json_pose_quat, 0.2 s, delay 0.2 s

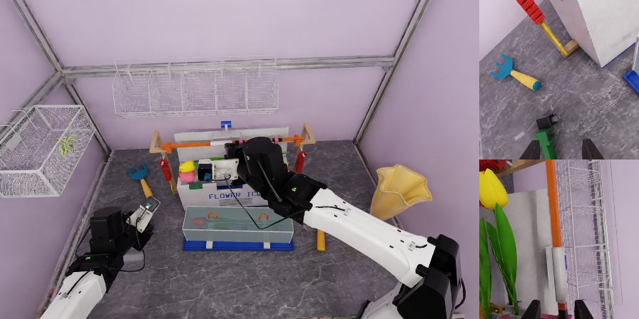R 385 20 344, 84 46 -29, 36 -8 93, 30. L 315 283 135, 79 -11 -60, -45 -78 -44, 36. Camera -62 11 809, 67 -3 -74, -5 -100 -1
{"right": {"position": [0.385, 0.020, 0.344], "rotation": [0.240, 0.490, 0.635, 0.546], "gripper": 0.030}, "left": {"position": [0.315, 0.283, 0.135], "rotation": [0.098, -0.836, 0.320, -0.435], "gripper": 0.036}}

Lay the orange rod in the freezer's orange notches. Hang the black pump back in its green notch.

{"right": {"position": [0.397, 0.036, 0.343], "rotation": [0.272, 0.474, 0.658, 0.518]}, "left": {"position": [0.311, 0.317, 0.096], "rotation": [0.012, -0.858, 0.276, -0.432]}}
